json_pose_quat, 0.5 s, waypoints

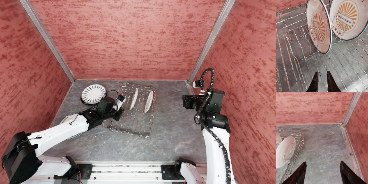R 326 -354 295, 85 -1 -53, -1 -100 0, 59. L 325 42 154, 59 -46 -66, -63 -77 -3, 17. Camera -53 -61 799, 63 -1 -77, 0 -100 1
{"right": {"position": [0.326, -0.354, 0.295], "rotation": [0.003, 0.875, -0.004, 0.485], "gripper": 0.059}, "left": {"position": [0.325, 0.042, 0.154], "rotation": [0.126, 0.857, -0.311, 0.391], "gripper": 0.017}}

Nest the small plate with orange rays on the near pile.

{"right": {"rotation": [0.003, 0.875, -0.004, 0.484], "gripper": 0.060}, "left": {"position": [0.356, -0.003, 0.165], "rotation": [0.182, 0.829, -0.299, 0.437], "gripper": 0.016}}
